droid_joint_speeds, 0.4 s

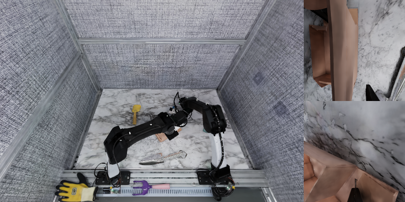R joints 16 132 98 -66 -39 -18, 349 -95 13, -32 55 -77, 38 -67 -64, 0. L joints -59 107 93 -60 -8 2, 230 -43 135, 26 -17 -95, -85 -51 -14, 25. Camera -124 72 881, 64 0 -77, 0 -100 0

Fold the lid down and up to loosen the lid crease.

[0.00, 0.01, 0.02, -0.02, 0.00, 0.00, 1.00, 0.08, 0.01, 0.00, 0.01, 0.05, 0.05, 1.00]
